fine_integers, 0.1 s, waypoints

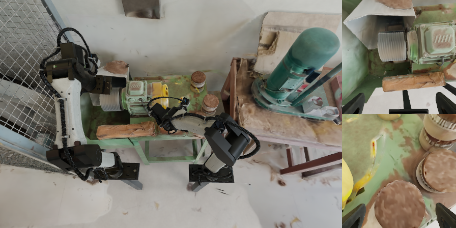R 257 -79 77, 57 -30 -77, -48 -88 -1, 94. L 274 268 295, 42 0 -91, -2 -100 0, 94. Camera -161 -45 896, 47 2 -88, 3 -100 -1
25707,-7874,7739,27274,-7048,9914,9400,27353,26769,29537,-30672,253,-6720,9400

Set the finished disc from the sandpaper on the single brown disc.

25805,-7801,5448,27269,-6886,9702,9400,27350,26767,29539,-30673,253,-6720,9400
